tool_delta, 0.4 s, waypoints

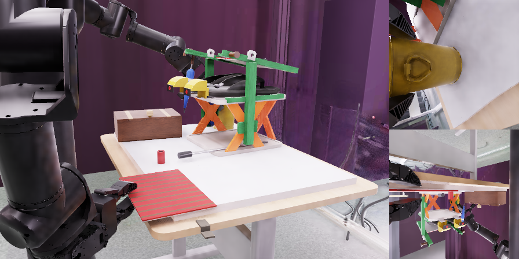R -143 329 719, 38 0 93, 0 -100 0, 23. L 132 259 1368, 63 74 -23, 34 0 94, 92. Camera 336, 0 24 97, 100 0 0

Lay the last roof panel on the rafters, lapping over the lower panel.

R500500502500500500477 L500500500500500500459
